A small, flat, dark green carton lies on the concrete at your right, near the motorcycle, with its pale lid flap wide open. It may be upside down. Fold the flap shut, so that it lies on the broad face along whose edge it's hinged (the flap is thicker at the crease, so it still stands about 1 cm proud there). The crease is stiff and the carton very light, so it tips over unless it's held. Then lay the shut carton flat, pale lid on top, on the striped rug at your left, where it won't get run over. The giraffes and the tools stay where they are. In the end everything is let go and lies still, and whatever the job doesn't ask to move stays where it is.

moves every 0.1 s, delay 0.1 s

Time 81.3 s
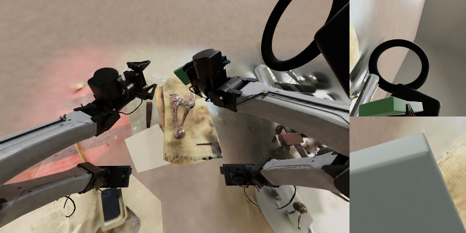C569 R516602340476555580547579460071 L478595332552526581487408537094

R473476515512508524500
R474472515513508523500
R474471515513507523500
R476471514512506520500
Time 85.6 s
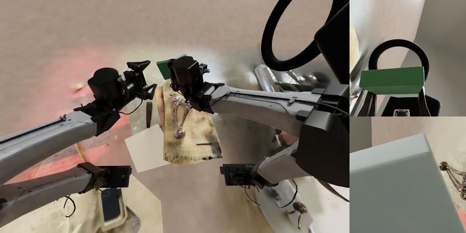C569 R498602345467539586517592464071 L478595332552526581487408537094

R499487502504501503500
R499487502504501503500
R496486499504501503500 L502502502
R494486496503501503500 L504504504
R493486494503501503500 L505505505
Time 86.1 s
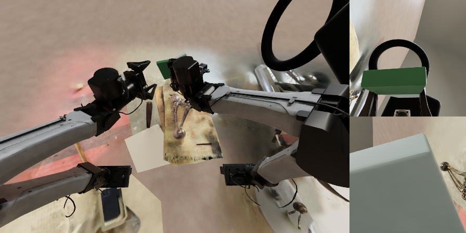C569 R498602345467539586516592465071 L479596333552526581488408538094

R495486495503501503500 L505501505501501499500
R499486498503501503500 L505497506
R501486500503501503500 L506495507503501497500
R502486501503501503500 L508496508503501497500
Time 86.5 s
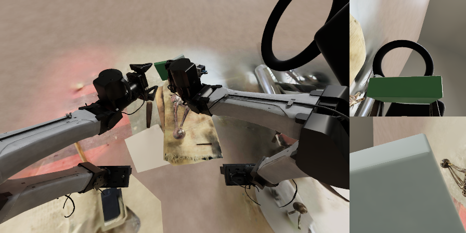C569 R496602343466538586516592465071 L479599333553528580489409540094

R502486501503501502500 L507494507503501497500
R502486501503501502500 L506491505503501497500
R502486501503501503500 L504488504503500497500
R502486501503501503500 L504487504503500497500
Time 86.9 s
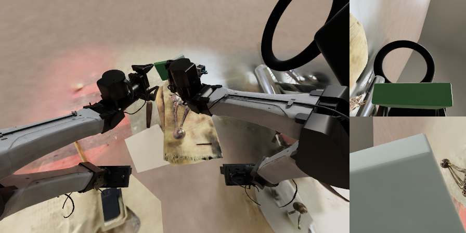C569 R496602343466538586516592465071 L480601334553529580489409540094

R502486501503501502500 L504488504503500497500
R502486501503501503500 L504488504503501497500
R502486501503501502500 L504488504503501497500
R502486501503501502500 L504489504503500498500
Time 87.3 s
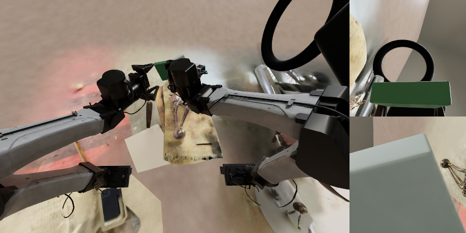C569 R496602343466538586516592465070 L480601334553528580489409539094

R502486501503501503500 L503490504502500498500
R502487501503501502500 L503490504502500498500
R502486501503501502500 L503489504502500498500
R502486501503501502500 L503490504502500498500
R502486501503501503500 L503490504502500498500
R502486501503501503500 L503490503502500498500
R502487501503501502500 L503490503502500498500
R502486501503501502500 L503490503502500498500
R502486501503501503500 L503490504502500498500
R502486501503501503500 L502490504502500498500
R501486501503501502500 L502491503
R502487501503501502500 L502493502
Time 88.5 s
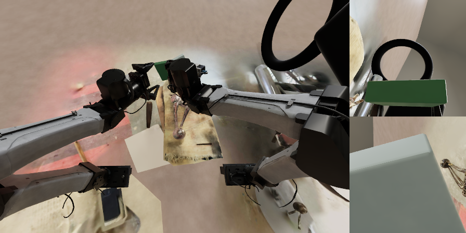C569 R496602343466538586516592465070 L481600334553527580488409539094

R502486501503501502500 L502494502
R502487501503501502500 L502494502
R502486501503501503500 L502493502
R502487501503501502500 L502494502
R501486501503501502500 L502494502
R502487501503501502500 L502494502
R502487501503501503500 L502494503
R502486501503501502500 L502494502
R502486501503501502500 L501494502
R501486501503501502500 L501495502
R502486501503501503500 L501495502
R502486501503501503500 L501495502
R502487501503501502500 L501495502
R502486501503501502500 L501495502
R501486501503501503500 L501495502
R501486501503501503500 L501496502
R502486501503501502500 L501498501
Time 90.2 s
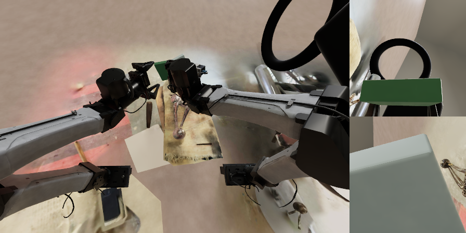C569 R496602343466538586516592465070 L481598335553526580487408538094

R502486501503501502500
R501487501503501502500
R501486501503501503500
R502486501503501503500
R502487501503501502500
R502487501503501502500
R501486501503501503500
R501486501503501503500
R502487501503501502500
R502486501503501503500
R501487501503501503500
R501487501503501502500
R502486501503501503500
R502486501503501503500
R501486501503501502500 L503504505
R501487501503501503500 L507507510499500499500
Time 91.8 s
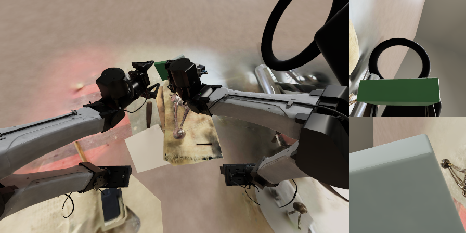C569 R496602343466538586516592465070 L481598335554525581487408538094

R502487501503501503500 L507506510
R502486501503501503500 L507503509
R501487501503501502500 L506499509
R502486501503501502500 L505498507
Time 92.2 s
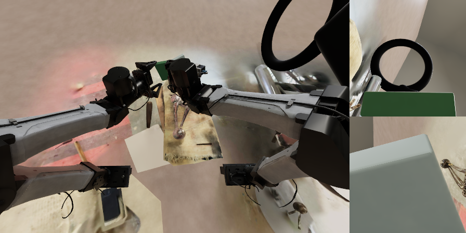C569 R496602343466538586516592465070 L484601338554527580487409539094

R501487501503501503500 L504499507
R501486501503501503500 L504500506
R501486501503501503500 L504500507
R502487501503501502500 L505501508
